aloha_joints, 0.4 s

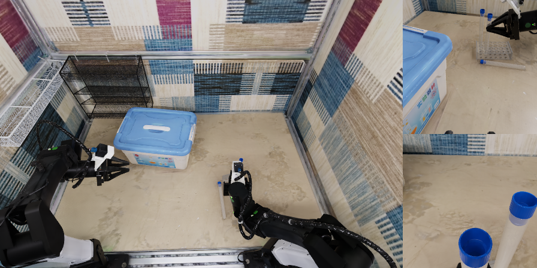R joints 40 66 12 33 38 13, 294 -192 123, 95 0 -30, 1 -100 2, 13. L joints 14 82 64 -73 72 92, 268 206 236, 22 -93 -31, -97 -23 1, 25. Camera -122 -53 886, 63 -2 -77, -3 -100 0
[0.251, 1.437, 1.121, -1.272, 1.257, 1.608, 0.26, 0.691, 1.154, 0.207, 0.575, 0.661, 0.220, 0.14]

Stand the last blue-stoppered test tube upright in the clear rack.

[0.251, 1.437, 1.121, -1.272, 1.257, 1.608, 0.27, 0.691, 1.154, 0.201, 0.591, 0.661, 0.220, 0.38]
